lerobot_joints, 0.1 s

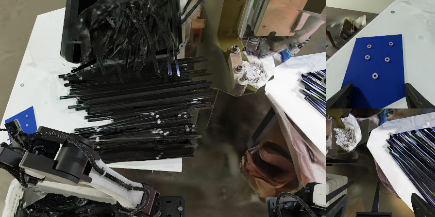R joints -12 77 98 -84 -6 -11, 273 -269 307, 45 2 -89, 2 -100 -1, 94. L joints 75 122 57 22 38 30, 223 656 13, 75 40 -53, 47 -88 0, 75. Camera -160 190 963, 47 1 -88, 1 -100 0
{"right_j1.pos": -11.8, "right_j2.pos": 76.8, "right_j3.pos": 97.6, "right_j4.pos": -84.4, "right_j5.pos": -6.5, "right_j6.pos": -11.4, "right_grip.pos": 100, "left_j1.pos": 75.0, "left_j2.pos": 122.0, "left_j3.pos": 57.0, "left_j4.pos": 22.3, "left_j5.pos": 38.3, "left_j6.pos": 30.0, "left_grip.pos": 80}

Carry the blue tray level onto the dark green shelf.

{"right_j1.pos": -11.8, "right_j2.pos": 76.8, "right_j3.pos": 97.6, "right_j4.pos": -84.4, "right_j5.pos": -6.5, "right_j6.pos": -11.4, "right_grip.pos": 100, "left_j1.pos": 74.9, "left_j2.pos": 117.9, "left_j3.pos": 57.2, "left_j4.pos": 18.1, "left_j5.pos": 37.7, "left_j6.pos": 29.9, "left_grip.pos": 60}
